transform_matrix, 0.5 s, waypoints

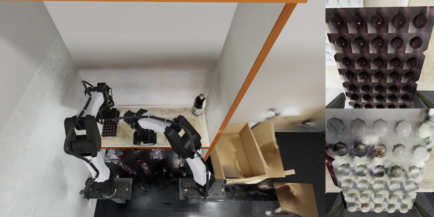R 231 62 403, -5 -6 -100, 5 -100 5, 75. L 323 262 471, -2 0 -100, 4 -100 0, 78. Camera -159 -25 1310, 57 0 -82, 1 -100 1
right matrix: 0.998 0.047 -0.050 0.231 0.044 -0.997 -0.057 0.062 -0.053 0.054 -0.997 0.403; gripper: 0.075
left matrix: 0.999 0.038 -0.020 0.323 0.038 -0.999 0.004 0.262 -0.020 -0.005 -1.000 0.471; gripper: 0.078

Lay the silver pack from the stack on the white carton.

right matrix: 0.996 0.085 -0.011 0.245 0.085 -0.996 -0.007 0.018 -0.012 0.006 -1.000 0.450; gripper: 0.065
left matrix: 0.999 0.038 -0.019 0.323 0.038 -0.999 0.004 0.262 -0.019 -0.005 -1.000 0.471; gripper: 0.067
